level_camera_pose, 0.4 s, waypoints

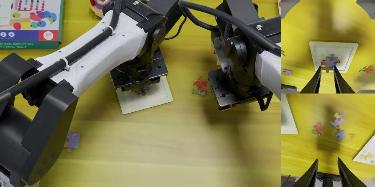R 159 776 240, 0 100 -1, 96 0 29, 45. L -21 821 285, -2 100 -4, 96 3 29, 28. Camera 853, -1 95 31, 100 2 0
R540694310500600499596500529045 L495705321498600496596503529028

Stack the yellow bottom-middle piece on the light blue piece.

R540694310500600500596500529046 L497703323499600499596501528023
